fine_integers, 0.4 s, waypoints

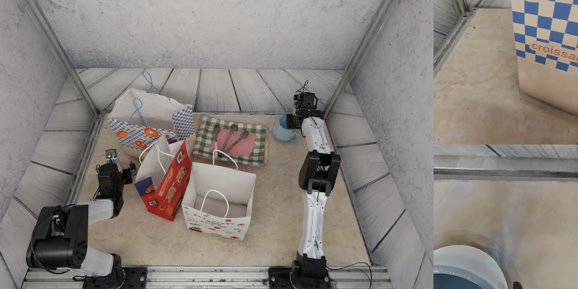R 636 -390 73, 56 -10 -82, -3 -99 10, 13. L 386 358 99, 86 24 -45, 23 -97 -9, 92. Camera -102 -17 959, 57 -1 -82, 0 -100 1
63570,-38954,7251,29016,48,8950,1283,38628,35796,9850,-25086,-2259,-15289,9180

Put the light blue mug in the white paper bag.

62323,-38747,10889,28957,197,9262,0,38629,35796,9856,-25085,-2260,-15291,9180
